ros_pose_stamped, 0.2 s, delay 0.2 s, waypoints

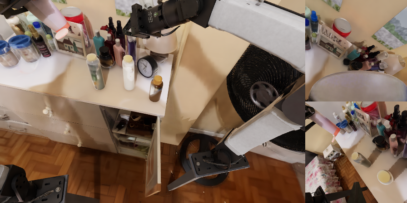R 350 -19 299, 47 68 -55, 49 -73 -48, 0. L 451 231 334, 76 -34 -55, -3 -87 49, 72. Camera -82 5 557, 55 -18 -82, -18 -98 9
right_pose: {position: {x: 0.3504, y: -0.0194, z: 0.2989}, orientation: {x: -0.868, y: -0.153, z: -0.332, w: 0.335}}
right_gripper: {position: 0.0000}
left_pose: {position: {x: 0.4514, y: 0.2306, z: 0.3340}, orientation: {x: 0.877, y: 0.093, z: 0.409, w: 0.236}}
left_gripper: {position: 0.0715}

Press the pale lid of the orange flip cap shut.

right_pose: {position: {x: 0.3707, y: 0.1081, z: 0.2997}, orientation: {x: -0.828, y: -0.129, z: -0.276, w: 0.471}}
left_pose: {position: {x: 0.4374, y: 0.2275, z: 0.3440}, orientation: {x: 0.872, y: 0.076, z: 0.413, w: 0.251}}
left_gripper: {position: 0.0307}
